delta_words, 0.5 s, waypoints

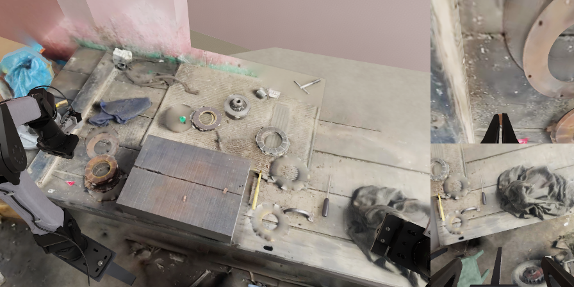R 338 538 126, 21 88 43, 89 2 -46, 92. L -465 832 467, 0 100 1, 97 0 -24, 5. Camera 861, 0 85 52, 100 0 0

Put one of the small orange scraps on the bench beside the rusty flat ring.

R right 0 L down 10 near 7 tipnear 1 ccw 1 close 5
